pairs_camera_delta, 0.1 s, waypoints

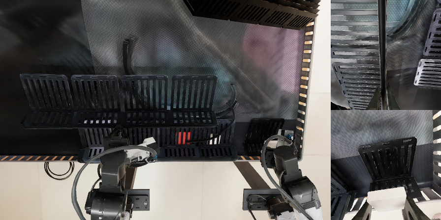R 379 135 1031, 2 -42 91, 99 14 4, 47. L -133 56 833, -2 -71 71, -2 71 71, 8. Camera 1126, 1 18 -98

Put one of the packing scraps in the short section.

R: position x=+28 y=+2 z=+3 rotation rx=+2.6 ry=-0.9 rz=-4.6 grip=-45 | L: position x=+10 y=+12 z=+11 rotation rx=+0.4 ry=+0.1 rz=-0.1 grip=-8
